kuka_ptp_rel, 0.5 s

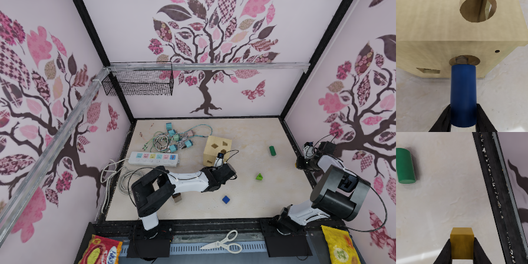R joints -38 86 50 -29 -11 -20, 287 -483 87, 45 -10 -89, -25 -97 -1, 25. L joints -63 100 57 -13 -31 -37, 261 -22 91, 68 -19 -71, -29 -96 -1, 28. Camera -139 85 884, 65 -1 -76, -2 -100 -1

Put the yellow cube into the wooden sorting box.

R: PTP_REL {A1 0.62, A2 -1.24, A3 1.05, A4 -1.57, A5 1.40, A6 2.75}
R: GRIP(0.0)
L: GRIP(0.0)
